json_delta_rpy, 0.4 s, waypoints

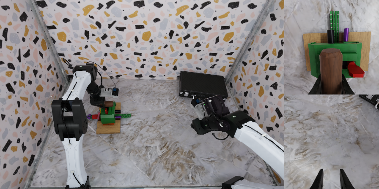R 276 -189 174, 48 20 -85, 39 -92 1, 28. L 437 267 118, 4 -30 -95, -100 -4 -3, 30. Camera -136 88 848, 66 -4 -75, -2 -100 3

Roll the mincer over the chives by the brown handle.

{"right": {"position": {"x": 0.0, "y": 0.0, "z": -0.2}, "grip": 0.29}, "left": {"position": {"x": -10.3, "y": 0.2, "z": 2.4}, "rotation": {"roll": 0.1, "pitch": 2.3, "yaw": 0.0}, "grip": 0.00}}
